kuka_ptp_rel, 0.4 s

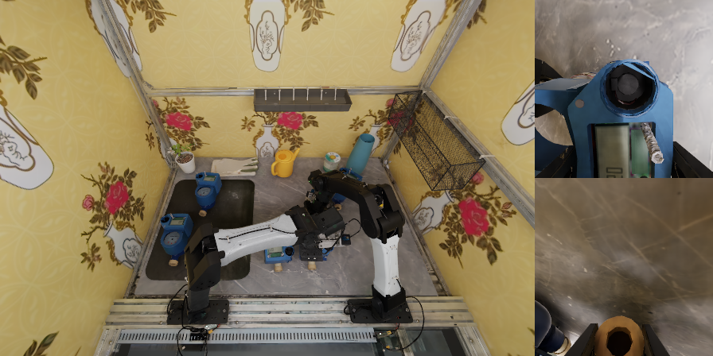R joints 21 124 91 -64 -24 19, 329 -105 34, -25 33 -91, -2 -94 -34, 32. L joints -69 106 95 -60 -8 27, 175 -82 165, 25 -25 -94, -96 4 -26, 68. Camera -138 65 883, 65 1 -76, 0 -100 -1

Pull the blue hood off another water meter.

R: GRIP(15.6)
L: PTP_REL {A1 0.01, A2 0.10, A3 0.16, A4 -0.03, A5 0.01, A6 0.02}
L: GRIP(50.0)
